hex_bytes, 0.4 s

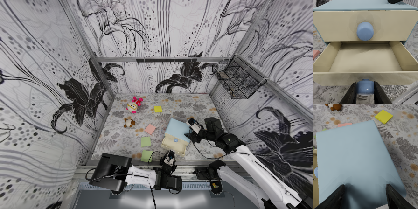R 217 619 272, -54 70 47, 66 0 75, 66. L 95 710 156, 39 36 85, 91 1 -42, 28. Camera 799, 0 77 64, 100 0 0

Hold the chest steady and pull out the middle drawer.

8008008008008008004497D0801784800800800CD7
